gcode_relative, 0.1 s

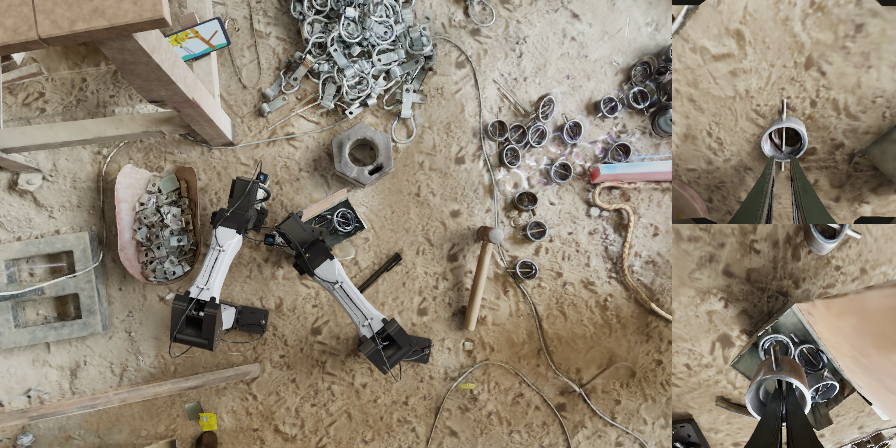R 238 46 112, 14 10 -98, 99 0 14, 5. L 300 222 55, 21 4 -98, -24 -97 -9, 17. Camera 215 -27 1444, 6 1 -100, 17 -99 0

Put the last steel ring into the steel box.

T1 G91 G1 X1.1 Y0.5 Z-6.8 A-0.5 B-0.1 C-2.7 S0.0
T2 G91 G1 X3.8 Y-0.9 Z-6.6 A0.1 B0.3 C-0.6 S18.3
